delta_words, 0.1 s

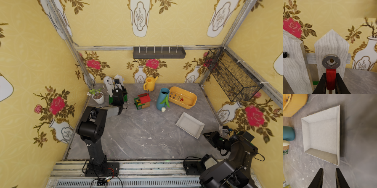R 422 714 232, -27 75 60, 60 62 -51, 20. L -185 602 603, -16 4 99, 99 0 16, 13. Camera 802, -1 77 64, 100 1 0

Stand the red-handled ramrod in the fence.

R right 0 tipaway 0 open 1 L down 3 away 8 tipaway 0 close 13
